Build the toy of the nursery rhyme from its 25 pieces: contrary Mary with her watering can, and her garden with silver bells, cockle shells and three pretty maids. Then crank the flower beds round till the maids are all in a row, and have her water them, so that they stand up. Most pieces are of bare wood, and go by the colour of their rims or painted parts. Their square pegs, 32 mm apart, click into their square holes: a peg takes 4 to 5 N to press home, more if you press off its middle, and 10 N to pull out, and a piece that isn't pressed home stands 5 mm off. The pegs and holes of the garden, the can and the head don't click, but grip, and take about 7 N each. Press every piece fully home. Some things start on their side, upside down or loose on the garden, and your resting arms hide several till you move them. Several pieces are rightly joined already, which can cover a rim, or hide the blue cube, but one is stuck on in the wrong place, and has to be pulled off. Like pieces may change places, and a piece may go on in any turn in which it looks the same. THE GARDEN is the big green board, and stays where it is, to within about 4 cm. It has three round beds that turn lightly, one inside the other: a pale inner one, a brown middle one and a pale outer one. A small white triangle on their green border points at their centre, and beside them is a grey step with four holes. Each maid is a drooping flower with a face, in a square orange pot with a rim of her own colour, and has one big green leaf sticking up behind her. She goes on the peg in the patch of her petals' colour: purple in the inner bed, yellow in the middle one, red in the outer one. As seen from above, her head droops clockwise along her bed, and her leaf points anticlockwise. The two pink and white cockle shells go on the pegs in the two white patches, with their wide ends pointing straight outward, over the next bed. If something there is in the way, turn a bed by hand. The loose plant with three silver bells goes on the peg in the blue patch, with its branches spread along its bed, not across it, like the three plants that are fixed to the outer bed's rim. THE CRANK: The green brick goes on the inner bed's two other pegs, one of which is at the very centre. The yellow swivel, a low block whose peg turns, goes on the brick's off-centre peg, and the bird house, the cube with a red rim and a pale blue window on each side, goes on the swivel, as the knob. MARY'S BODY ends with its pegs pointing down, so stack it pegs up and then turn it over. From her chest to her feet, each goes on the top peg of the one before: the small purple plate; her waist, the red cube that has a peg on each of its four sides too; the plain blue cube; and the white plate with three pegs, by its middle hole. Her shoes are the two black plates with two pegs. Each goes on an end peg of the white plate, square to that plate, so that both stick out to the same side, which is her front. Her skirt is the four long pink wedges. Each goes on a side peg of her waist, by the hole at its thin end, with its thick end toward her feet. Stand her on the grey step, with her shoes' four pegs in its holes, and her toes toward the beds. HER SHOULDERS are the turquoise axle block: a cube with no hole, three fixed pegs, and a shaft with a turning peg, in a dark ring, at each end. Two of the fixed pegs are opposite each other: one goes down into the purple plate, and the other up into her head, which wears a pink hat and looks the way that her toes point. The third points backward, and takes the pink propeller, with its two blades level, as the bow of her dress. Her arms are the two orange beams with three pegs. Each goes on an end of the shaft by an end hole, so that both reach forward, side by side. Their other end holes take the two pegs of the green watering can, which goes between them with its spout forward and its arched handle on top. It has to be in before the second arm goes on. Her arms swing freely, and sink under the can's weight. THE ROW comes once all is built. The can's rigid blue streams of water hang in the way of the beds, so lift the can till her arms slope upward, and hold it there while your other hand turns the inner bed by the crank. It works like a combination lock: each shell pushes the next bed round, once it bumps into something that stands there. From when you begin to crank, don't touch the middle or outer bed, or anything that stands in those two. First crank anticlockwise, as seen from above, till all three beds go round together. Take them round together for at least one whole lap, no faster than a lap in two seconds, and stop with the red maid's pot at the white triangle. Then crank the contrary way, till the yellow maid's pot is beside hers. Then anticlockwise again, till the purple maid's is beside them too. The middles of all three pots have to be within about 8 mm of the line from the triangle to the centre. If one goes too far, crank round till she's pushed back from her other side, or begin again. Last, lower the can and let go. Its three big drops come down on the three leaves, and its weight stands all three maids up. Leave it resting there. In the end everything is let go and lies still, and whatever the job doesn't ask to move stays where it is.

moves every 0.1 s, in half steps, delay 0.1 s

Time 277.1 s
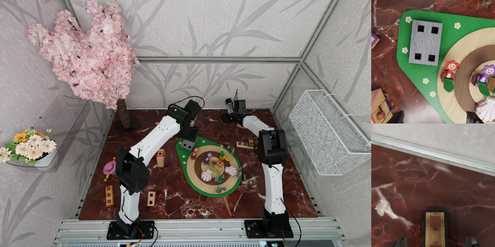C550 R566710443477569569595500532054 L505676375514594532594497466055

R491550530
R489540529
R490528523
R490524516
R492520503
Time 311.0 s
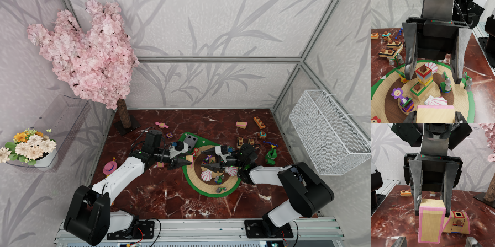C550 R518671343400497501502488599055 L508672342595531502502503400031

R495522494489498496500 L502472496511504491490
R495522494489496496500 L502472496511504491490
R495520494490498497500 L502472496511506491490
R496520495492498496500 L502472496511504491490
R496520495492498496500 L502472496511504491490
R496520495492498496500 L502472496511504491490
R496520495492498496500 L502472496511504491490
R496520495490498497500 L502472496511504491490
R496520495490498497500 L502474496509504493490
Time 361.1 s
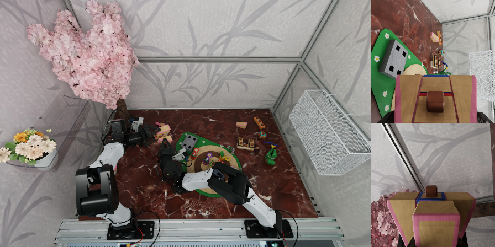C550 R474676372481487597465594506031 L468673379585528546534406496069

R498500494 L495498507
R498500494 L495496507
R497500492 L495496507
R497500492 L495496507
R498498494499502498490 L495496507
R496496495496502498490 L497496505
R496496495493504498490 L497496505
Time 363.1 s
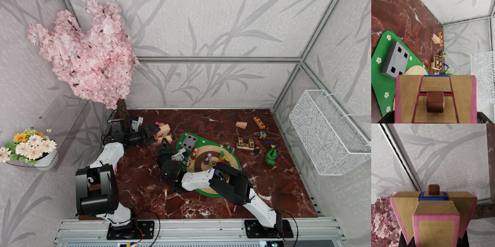C550 R474676372483490598467594504031 L468673379584529547535406495069

R498498497
R498498497
R499498496
R499498496
hold
hold
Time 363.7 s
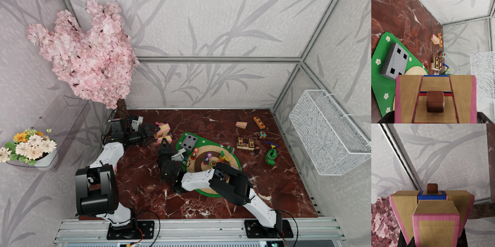C550 R474676371483490598467594504031 L468673380584528547535406495069

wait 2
R500496503
R499494506501500502490
R499494508
R499492511502498503490
R500496510
R499498508
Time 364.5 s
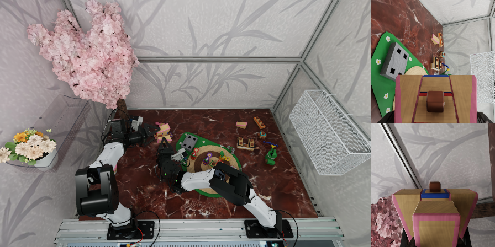C550 R473674371483490598466594504031 L468673380584528547535406495069

R498500507
R498500507
R498498507
R498500504
R499500506
R499500506
R499500508
R499500511
R499500511
R500500513
R500500513
R500500513
R501502512
R500502510
R500504510
R500502510
R500502510
R500504510
R501504512
R501504514
R501506514
R502506516
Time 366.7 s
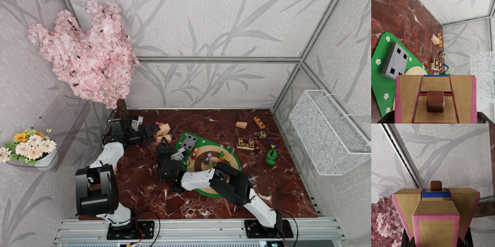C550 R473674372482489598465594504031 L468673380584528547535406495069

R501506514
R500506513
R500506510
R500506510
R500506510
R500506510
R500506510
R500506510
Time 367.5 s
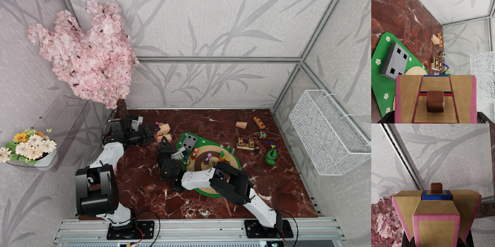C550 R474674373482489598465594504031 L467673380584528547535406495069

R499506506
R499506506
R501506504
R498508507
R496508508
R495506509
R495508509
R495510509 L500504497
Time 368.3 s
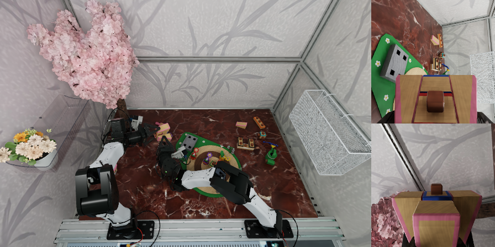C550 R473673374482489598465594504031 L467672380583528548535407493069

R495512507 L501506494
R495512507 L501506494
R496512508 L501506494
R496512508 L502506496
R495512507 L502506496
R495512507 L502506496
R495512507 L501506494
R496512508 L501506494
R495512507 L501506494
R497512505 L503506495
R498512507 L503506495
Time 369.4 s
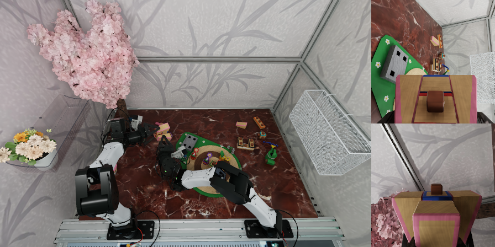C550 R473673374482489598465594504031 L467672380583528548535407493069

R498512507 L502506496
R498512507 L501506494
R498512507 L501506494
R498512507 L501506494
R498512507 L501506494
R499512506 L503506495
R501510504 L505506493
R502510503 L505504493
R501510502 L505504493
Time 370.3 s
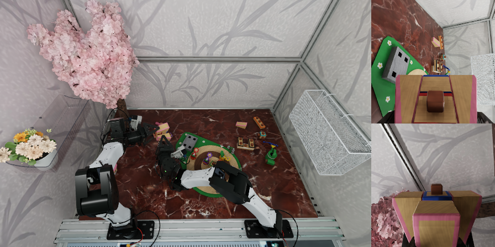C550 R473674374482488598464593505031 L466672381583528549536407494069

R502510503 L505504493
R502510503 L505504493
R502510503 L505504493
R502510503 L505504493
R499510506500502497490 L505504493
R498508507503500498490 L505504493
R499508508 L505504493
R499506508 L507504492
R499504508 L507502492
R499504508501500494490 L507502492
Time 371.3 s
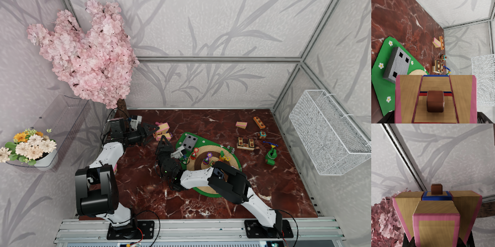C550 R472674374482487597462592506031 L466672381582529549536407494069

R499504508501500494490 L507502492
R499504508501500494490 L507502492
R499504508499500493490 L507502492
R499504508499500493490 L507502492
R499504508499500493490 L507502492
R499504508499500493490 L507502492
R497506510499500493490 L507502492
R497506512499498493490 L507502492
R495506514499498493490 L507502492
R494506515499498493490 L507502492
R494506515499498493490 L507502492
R495506514499498493490 L507502492
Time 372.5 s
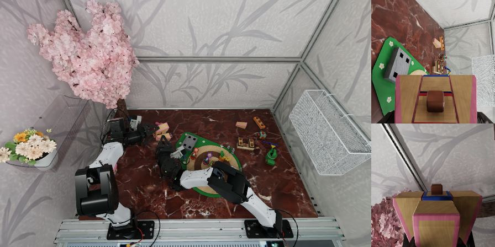C550 R472674375482486597462592506031 L466672381582529550536407494069

R497506512499498493490 L508502491498504497490
R498506514499498493490 L508502491498504497490
R497506512499498493490 L508502491498504497490
R498506514499498493490 L508502491498504497490
R497506512499498493490 L508502491498504497490
R497506512499498493490 L508502491498504497490
R498500520 L512500486496508495490
R497494528502498496490 L515498483495510494490
R500488533 L525502470489514489490
R504484538504498499490 L535506457482520484490
R509478541502494499490 L545512444480528480490
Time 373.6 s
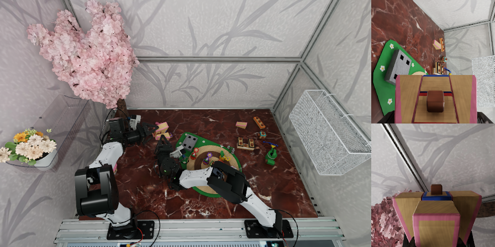C550 R471673375482486597461592506031 L465672382581529550537407493069

R511470547500492500490 L554514432476534479490
R510472545500496500490 L553516431476530479490
R509472541499502498490 L556518428473524475490
R511474540504506499490 L554518427467522470490
R511474537508508501490 L554516427461522470490
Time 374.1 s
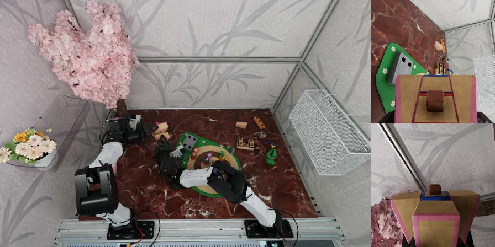C550 R471674376481487597461592505031 L465672382580528553538408491069

R514470537512502503490 L556510428458530469490
R516472536514496502490 L556510428457536471490
R517470538509492498490 L557510427463538473490
R517472538503490495490 L557512427470540475490
R513488526498496491490 L546516441480528480490
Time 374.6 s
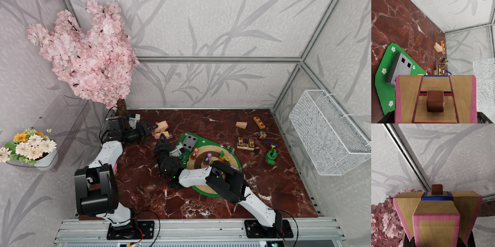C550 R471674376480484597459591507031 L464672383580531551539408493069

R508496517495502491490 L532510457486518483490
R507498512497504490490 L523500471493510485490
R505502506496504488490 L513494485498506491490
R505498506497504490490 L515490483498506491490
R505498506497502490490 L515490483499508493490
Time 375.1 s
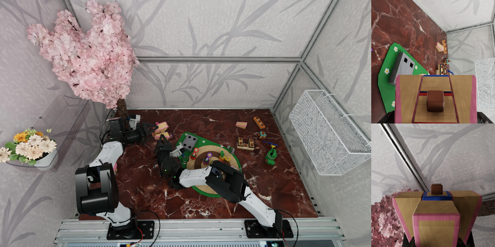C550 R471675377480485597460592506031 L464673383580530552539408494068

R505498506497502490490 L515490483499508493490
R505498506497502490490 L515490483499508493490
R505498506497504490490 L516490482499508493490
R505498506497502490490 L516490482499508493490
R505498506497502490490 L515490483499508493490
R505498506497502490490 L516490482499508493490
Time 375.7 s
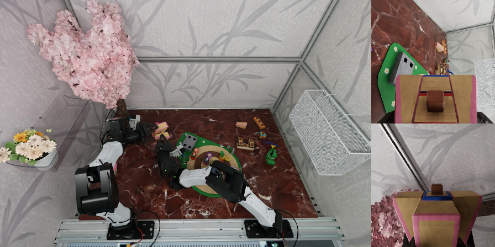C550 R471675377480485597460592506031 L464673383580530552538408494068

R505498506495502491490 L516490482499508493490
R505498506495502491490 L514490482499508493490
R513508485499502496490 L517496479497508492490
R522518463499500498490 L518502478495510494490
R522520460500500497490 L518500478495510494490
R517512464499500493490 L514494486499508496490
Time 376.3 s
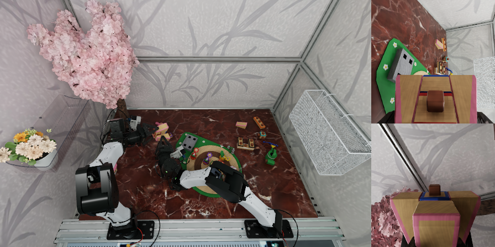C550 R472679374479485597461592505031 L467675380583530547535406498068

R514490469 L503490498507502499490
R515488468 L500488503508500501490
R515486473 L498488507510500503490
R511478476 L495486509511498504490
R505468481 L491488512512496506490
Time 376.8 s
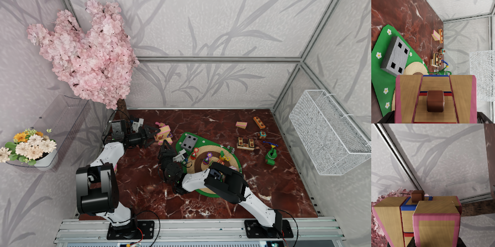C550 R474682373479486597463593505031 L468675378585529544533405499068

R503466485 L491486515512496506490
R500466487 L491486515512496506490
R500466490 L491486515512494506490
R500466490 L491486515512494506490
R499466488 L491486515512496506490
R497466487 L491488515512496506490
R497466487 L491488515512496506490
R500466490 L491486515512496506490
R500470490 L491488515512494506490
R501480494 L491488515512494506490
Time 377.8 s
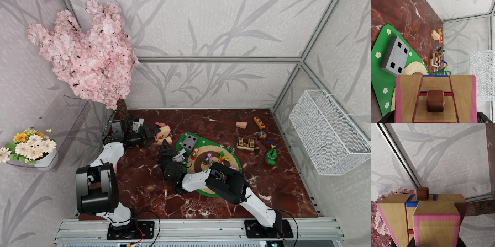C550 R474678372479486597463593506031 L468675378585529544532405499068

R502494499 L491488515512494506490
R502504499 L490488513512494506490
R502506499 L490488513512494506490
R502506499 L490490513512494506490
R502506499 L491490512512494506490
R502506499 L490490513512494506490
R502506499 L490488513512494506490
R502504499 L490488513512496506490
R502504499 L490488513512496506490
R502504499 L490488513512494506490
R502504499 L490488513512494506490
R502504499 L490488513512494506490
R502504499 L490488513512494506490
R502504499 L490488513512494506490
R502504499 L491488512512496506490
R502504499 L491490512511496507490
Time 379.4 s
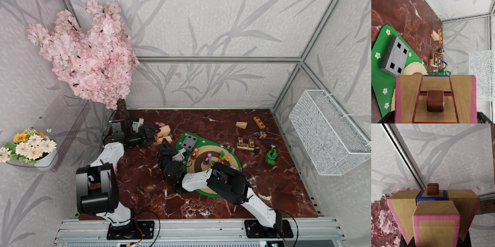C550 R474677372479485597463593506031 L468674378585528545532405498068

R502504499 L491492512509496505490
R500506500 L491494512509496505490
R500506500 L491494512507496505490
R500506500 L491494512507496505490
R500506500 L491494512507496505490
R500502500496504495490 L491494512507496505490
R500500500491508492490 L491494512507496505490
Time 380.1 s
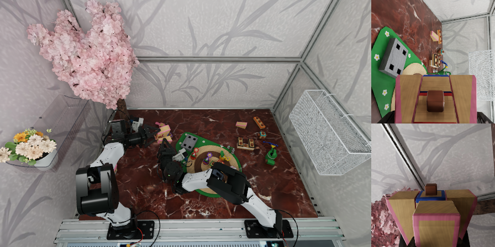C550 R474677372480486597463593506031 L468674378585528545533405497068

R498498501490510490490 L491494512507496505490
R496490501490510490490 L491494512507496505490
R494488502493506495490 L493494511507496505490
R496490501496504498490 L495494509507496505490
R496496501 L496494508505498503490
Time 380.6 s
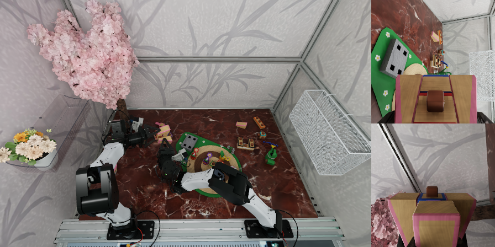C550 R474677372484491598469595504031 L468674379584528546533406496068

R496496501 L496494508505498503490
R494494499 L497494505
R494494499 L497494505
R494494499 L497494505
R494492499 L497494505
R493492501 L497494505
R493494501 L497494505
R494492499 L498492504
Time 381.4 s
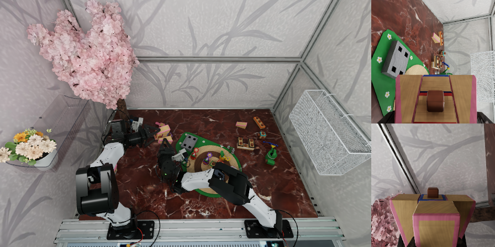C550 R475677372485491598469595504031 L467674379584529546534406496068

R494492499 L498492504
R494492499 L500492503
R494492499 L500494503
R494494499 L500494503
R494494499 L500494503
R494494499 L500494503
R497496500 L500496503
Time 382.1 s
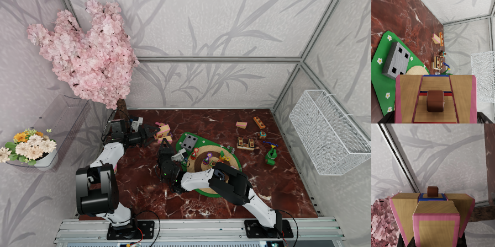C550 R474677372485491598469595504031 L467674379584529546535406495068

R497496500 L500496503
L500496503
R498496501 L500496503
R498496501 L500496503
R497496500 L498496501
R498496501
R497496500
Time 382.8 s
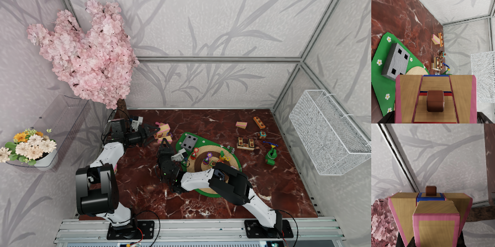C550 R474677372485491598469595504031 L467673380584528547535407494068

R497496500
R498496501504498505490
R500496503506496508490
R500496503506496508490
R498502504505496503490
R498508507
R495512509
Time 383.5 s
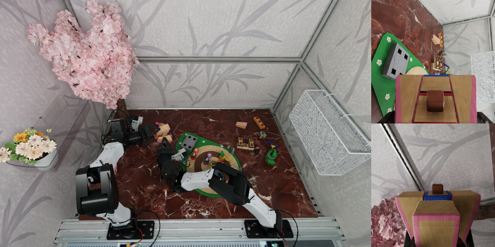C550 R474674372484488598464593505031 L467673380584528547535407494068

R494514512
R493514513
R491514512
R491516512
R493520511501498494490
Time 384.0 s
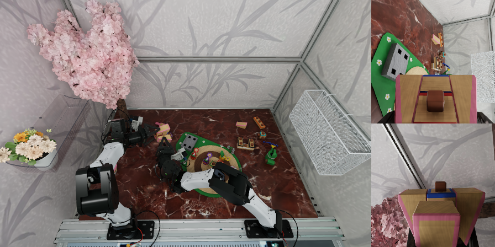C550 R474673372484487598463593506031 L467673380584528547535407494068

R495522509499498493490
R495524509499498493490
R495524509499498493490
R495524509499498493490
R495524509499498493490
R498526504499498493490
R502526499499500493490
R502526499499500493490
R502526499499500493490
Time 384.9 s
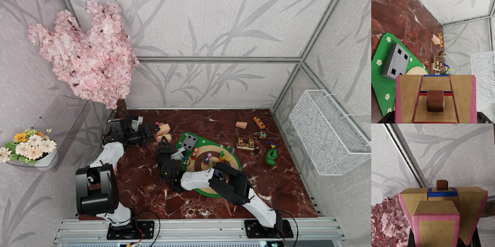C550 R473673372483487598463593506031 L467673380584528547535407494068

R501526502498500494490
R501526504
R498526507
R497526510
R497526510
R496524508
R497524505
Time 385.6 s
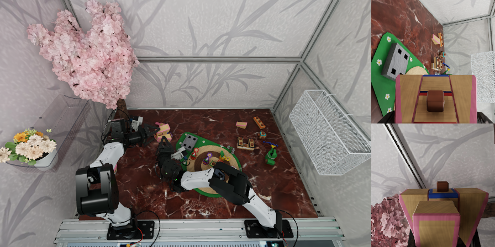C550 R474673373483487598464593506031 L467673380584528547535406494068

R497524505
R495524504
R495524504
R497524505
R497524505
R498526497
R500528490
R500528490
R502528493
R502528499
R501526502
R498524504
R498522507
R497522505
R495522504
R495522504
R495522504
R495520504
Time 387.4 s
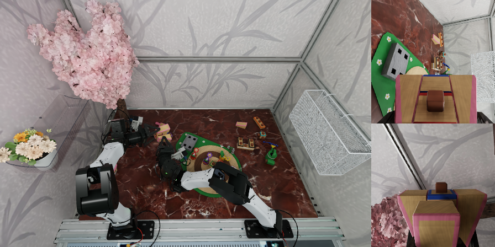C550 R474674373483487598464593506031 L467673380584528547535406494068

R495518504
R497510502
R497508502
R496508501
R494508505
R492508509
R491508512
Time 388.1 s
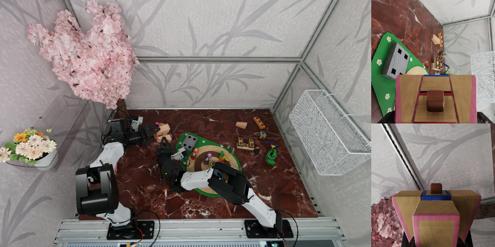C550 R473675373483488598465593506031 L467673380584528547535406494068

R490510510
R495510509
R495510509
R496508508
R496508508
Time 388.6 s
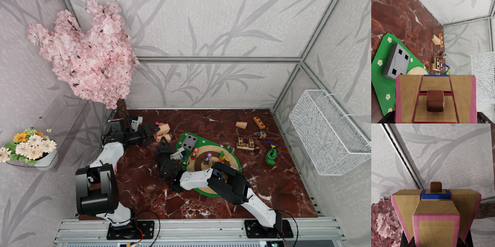C550 R472675373483488598465593506031 L467673380583529547535407494068

R496508508
R496508508
R496508508
R498508507
R499508506
R499504506
R501504507
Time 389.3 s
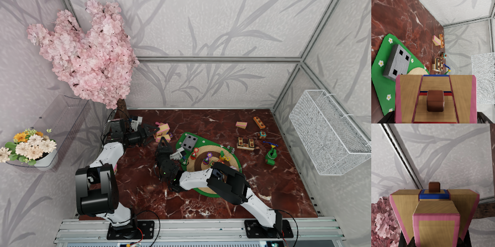C550 R472675373483488598465593505031 L467673380583529548536407495068

R501504507
R499506508
R499506508
R499506508
R499506508 L504500499
R500506510 L504500499
R502506509 L503500498
R501506507 L505500496
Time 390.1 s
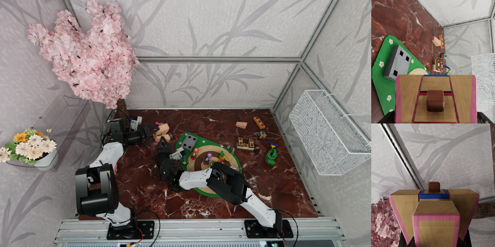C550 R472675374483488598464593506031 L466673380583529548536407494068

R501506507 L505500496
R501508507 L505500496
R501506507 L505500496
R501506507 L505502496
R501508507 L505500496
R501506507 L505500496
R501508507 L505500496
R501508507 L503500498
R501508507 L505500496
R501506507 L503500498
R501506507 L505502496
R501508507 L503500498
R501506507 L503500498
R501506507 L503500498
R501508507 L503500498
R501506507 L503500498
R501506507 L503500498
R501508507 L503500498
R501508507 L503502498
R501508507 L503502498
R501508507 L503502498
R505510493
R507514479 L503502500
R511514479
R513514477500498497490
R513506475 L498502504
R513498472 L493502508
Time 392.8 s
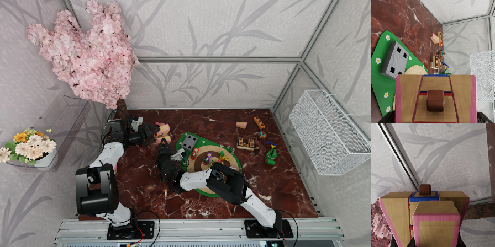C550 R473679373482489598467594504031 L468673379585527545533406495068

R512490473 L491504512502494503490
R510480477 L488504514504492505490
R505474483504500505490 L488506514504492505490
R503472488504500505490 L487506515505492506490
R500472490504500505490 L487506515505492506490
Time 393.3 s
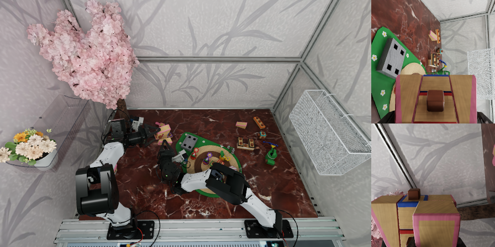C550 R474681372482490598468595504031 L468673378586527544532405495068

R499470493504500505490 L487506515505492506490
R498470491502500506490 L487506515505492506490
R499472488 L487506515505492506490
R499474488 L487506515505492506490
R500476487 L487506515505492506490
R500474487502500506490 L488506514505492506490
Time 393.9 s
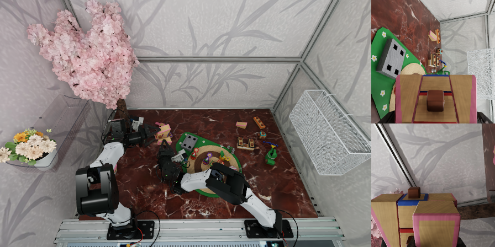C550 R473680372482490598468595504031 L468672379585527545533406494068

R500474487502500506490 L489508511502494506490
R500474487502500506490 L492508506
R500474487502500506490 L494508505
R500474487502500506490 L495508504
R500474487502500506490 L495508504
R503474490502500506490 L495506504
R504474492502500506490 L495508504
R504474492502500506490 L495508504
R504474492502500506490 L495506504
R504474492502500506490 L494506505
R504474492502500506490 L494506505
R504474492502500506490 L494506505
